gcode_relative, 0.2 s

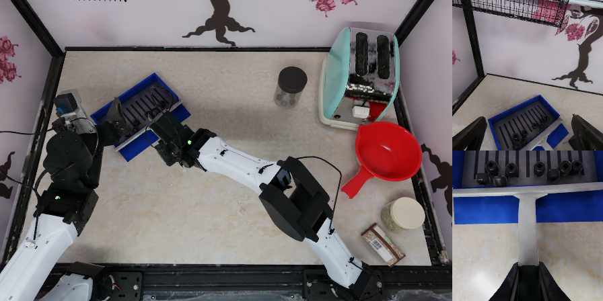R 374 148 55, 42 39 -82, 65 -76 -3, 20. L 369 279 267, 98 9 -18, 11 -98 14, 93. Camera -1 -4 875, 40 -1 -92, -1 -100 0

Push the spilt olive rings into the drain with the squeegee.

T1 G91 G1 X0.3 Y-0.3 Z-0.2 A0.2 B0.1 C0.0 S0.0
